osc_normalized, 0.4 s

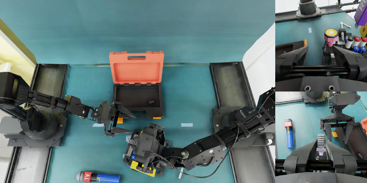R -107 16 243, 32 71 -63, 94 -32 12, 16. L -8 31 121, -17 -94 -28, -98 20 -7, 61. Camera -202 -7 873, 42 1 -91, 0 -100 -2

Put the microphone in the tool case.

[0.057, -0.140, -0.161, 0.011, 0.131, -0.036, 1.00, -0.137, 0.144, -0.068, -0.130, 0.063, -0.118, -0.61]
